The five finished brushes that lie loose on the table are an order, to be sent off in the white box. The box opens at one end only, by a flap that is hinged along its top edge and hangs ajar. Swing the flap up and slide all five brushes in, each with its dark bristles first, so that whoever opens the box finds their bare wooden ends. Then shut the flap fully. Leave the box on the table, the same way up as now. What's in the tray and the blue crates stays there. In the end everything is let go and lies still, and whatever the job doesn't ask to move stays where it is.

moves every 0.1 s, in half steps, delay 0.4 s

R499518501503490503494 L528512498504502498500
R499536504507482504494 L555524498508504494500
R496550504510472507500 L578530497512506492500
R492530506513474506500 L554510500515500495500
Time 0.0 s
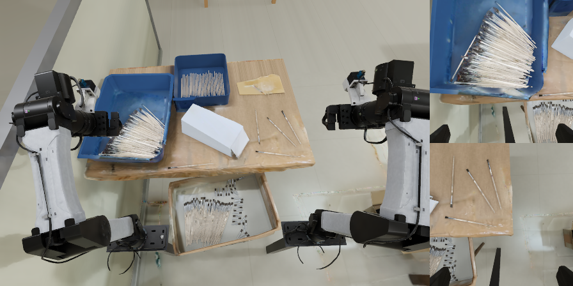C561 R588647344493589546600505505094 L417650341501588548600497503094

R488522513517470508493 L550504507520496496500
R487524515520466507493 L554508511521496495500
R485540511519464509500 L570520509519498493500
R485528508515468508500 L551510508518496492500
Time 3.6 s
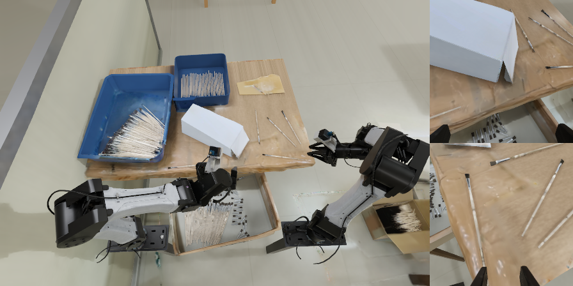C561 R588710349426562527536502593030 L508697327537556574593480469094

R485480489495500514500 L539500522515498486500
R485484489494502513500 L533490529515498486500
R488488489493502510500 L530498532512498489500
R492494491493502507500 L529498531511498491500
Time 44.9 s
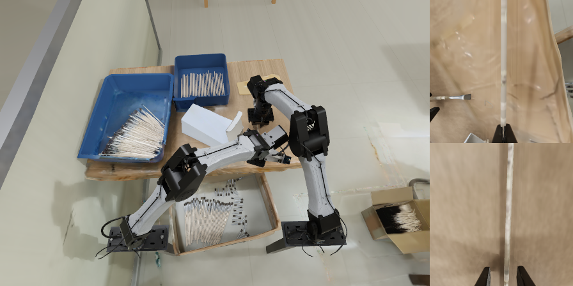C561 R541720386495600498600505501025 L538717348516591538471541414003

R511554475486500495500 L493512502498510496498
R513554474486500495500 L500498500498508493498
R513556474486500495475 L500496497498506496514
R513558471484500494475 L497498497498504496511
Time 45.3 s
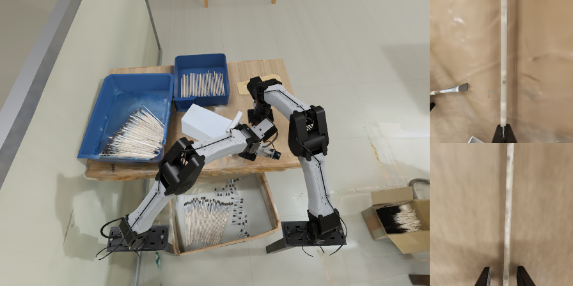C561 R541721386496600497600504501025 L532722356515592536465539415003

R518558471483502492491 L488472481498504496511
R521560471483502492500 L477452460
R521560471483502492500 L473438455
R516514482491502495500 L477414442503502494505
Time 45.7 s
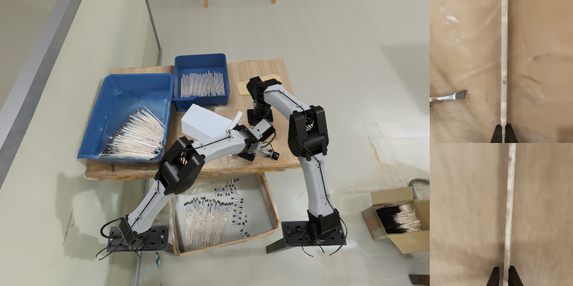C561 R540721386495600498600505501006 L532723357517591537464541416009

R512468495500502497498 L475396429509502490505
R537460509500514497498 L471400418513500488507
R560456526500526500498 L476406425518500486505
R574458540501532501498 L478422440519496488500
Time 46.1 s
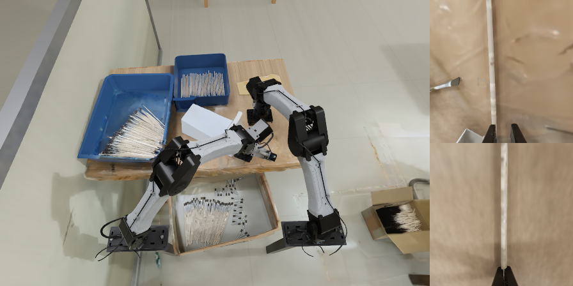C561 R540721386495600498600505501003 L528720354516592536463539416016

R565478526499560499498 L471438445519496488505
R541500502493582499498 L467444444519494488505
R515508486490590499498 L466446445519494488500
R501506487494598500498 L467442444520494486506
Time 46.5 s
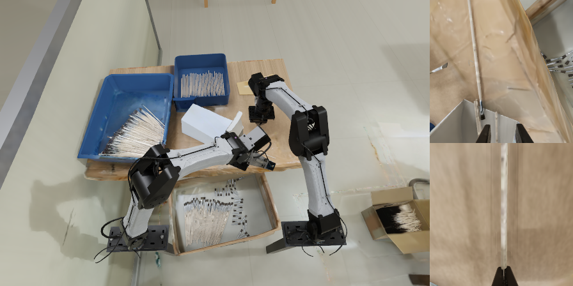C561 R544716388495600499600505496003 L524708340521590538462544418024

R500502492497602500498 L466446445522494485506
R498500496499600501499 L463454448520494486500
R498500496499576501499 L474462466516494488500
R501500496499566501498 L480464477513492488506
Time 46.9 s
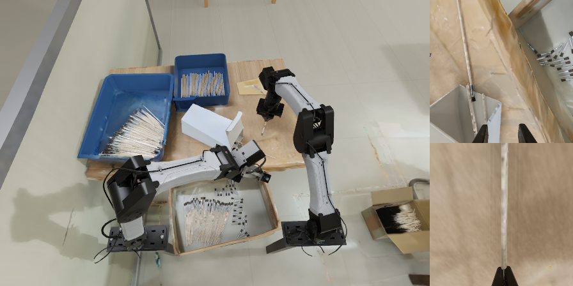C561 R552714392495600500592504460003 L518703330522587544462550422029

R501500496499558501498 L482470481513492488506
R500500497499554501499 L477474477512494489500
R500500497499548501498 L480472477511496491500
R500500497499540501498 L485472484511494491500
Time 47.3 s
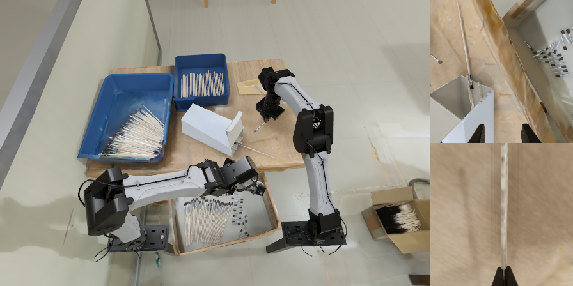C561 R552715392496600502567504426003 L513698321526583550464556426035

R500500497499534501499 L487474488511494491500
R500500497499530501498 L485480489509494492500
R501500496499528501498 L484480488507494493500
R500500497499526501499 L487478488507496493500
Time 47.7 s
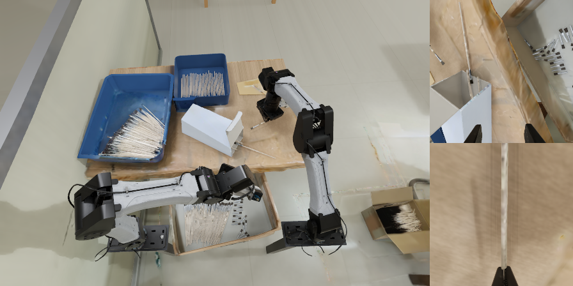C561 R553715392497600503546504412003 L510696317527580553465560428039

R500500497499522501499 L487480491507496493500
R500500497499560501499 L487484494507496495500
R500500497499600501499 L489486498505496497500
R500500497499586501499 L492486500504496496500
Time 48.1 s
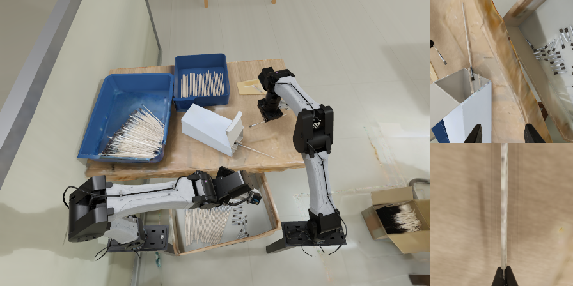C561 R553715392497600503533504406003 L509695314528579555467562429039

R500500497499558501498 L492488500504496496500
R500500497499530501499 L492488500504496496500
R500500497499516501498 L492488500504496496500
R500500497499510501499 L493488502
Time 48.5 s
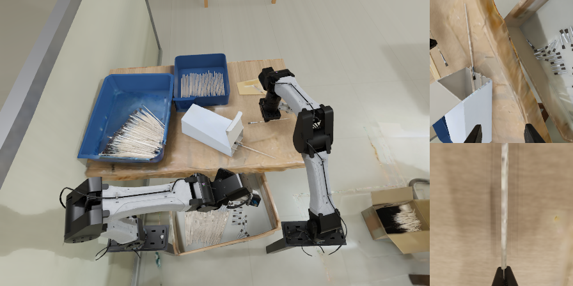C561 R554715391498600504506504400003 L509694313529578556467563430039

L496492502
hold
hold
hold
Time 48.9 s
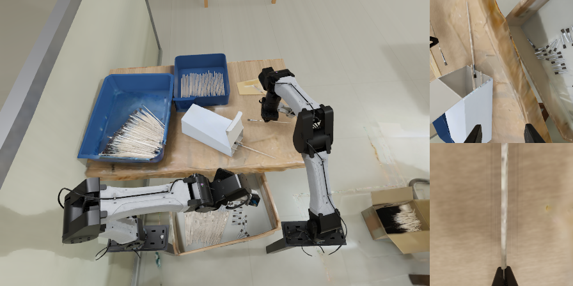C561 R554715391499600504489504401003 L508693313529577557469564430039

hold
hold
hold
hold
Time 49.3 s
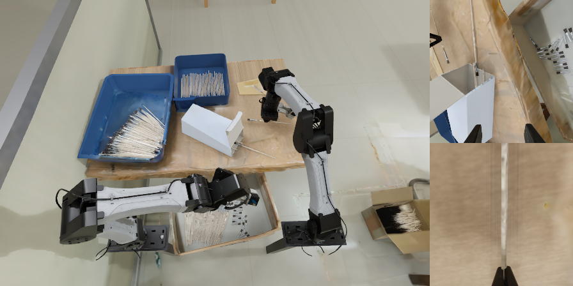C561 R554715391498600504486504401003 L507693314529576558470565430039

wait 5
R501508499
R501518499
R501526499
R500528503
R498528509
R498528511
R496520513
R498514511
R498508511506498500514
